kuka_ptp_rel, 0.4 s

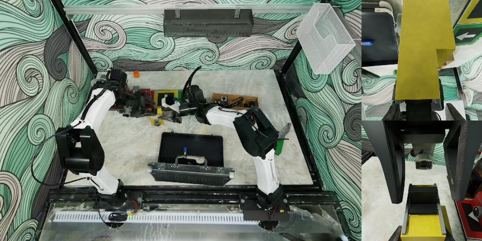R joints 37 122 79 20 -53 -27, 350 136 150, -4 97 -24, 99 8 12, 34. L joints -3 96 82 -60 44 -101, 347 167 191, 15 -71 -68, 99 7 14, 47. Camera -136 26 888, 52 2 -85, 1 -100 -2

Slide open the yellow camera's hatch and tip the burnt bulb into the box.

R: GRIP(18.0)
L: PTP_REL {A1 -0.04, A2 -0.08, A3 -0.22, A4 0.14, A5 -0.01, A6 -0.03}
L: GRIP(47.4)
